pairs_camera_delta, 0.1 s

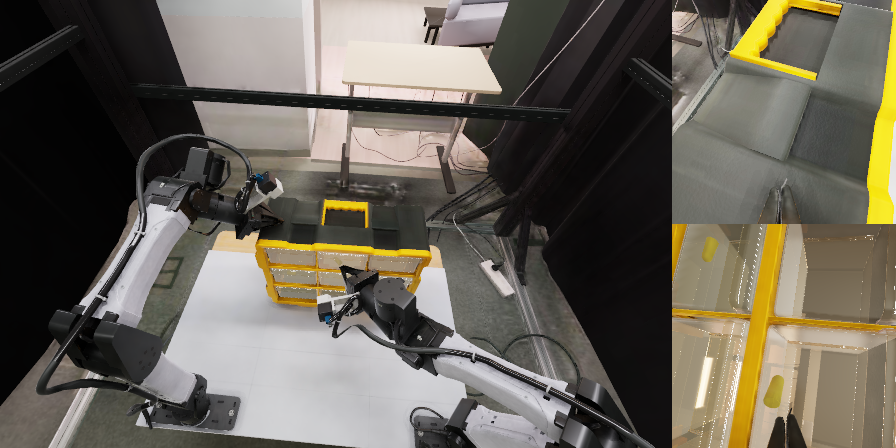R 21 110 710, -53 -48 70, -10 -79 -61, 0. L -135 -8 691, 77 19 60, 27 76 -59, 0. Camera 859, 2 -63 -77

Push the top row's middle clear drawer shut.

R: position x=+1 y=-17 z=-11 rotation rx=+1.3 ry=-1.4 rz=+1.9 grip=+1 | L: position x=-3 y=+2 z=+11 rotation rx=-1.0 ry=-1.6 rz=+0.7
